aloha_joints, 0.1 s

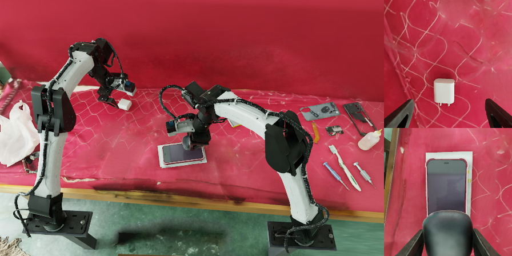R joints 47 125 108 -63 -16 -54, 284 -29 93, -9 32 -94, 98 21 -2, 60. L joints -9 141 135 -80 20 99, 476 262 89, 1 -35 -94, -94 30 -12, 90. Camera -225 -58 935, 56 3 -83, 5 -100 0
[-0.160, 2.462, 2.358, -1.397, 0.356, 1.729, 0.96, 0.815, 2.176, 1.880, -1.093, -0.284, -0.942, 0.64]

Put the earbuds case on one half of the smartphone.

[-0.149, 2.585, 2.530, -1.468, 0.357, 1.741, 0.95, 0.814, 2.133, 1.739, -0.984, -0.267, -0.906, 0.50]
